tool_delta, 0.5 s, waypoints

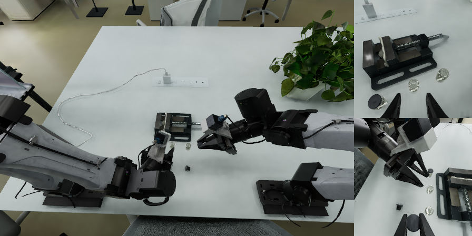R 71 441 198, -86 51 -10, -11 1 99, 17. L -41 511 212, 38 48 80, 90 1 -43, 36. Camera 563, -1 83 56, 100 1 0

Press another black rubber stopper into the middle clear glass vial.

R502501500500500500486 L491508522497501498501
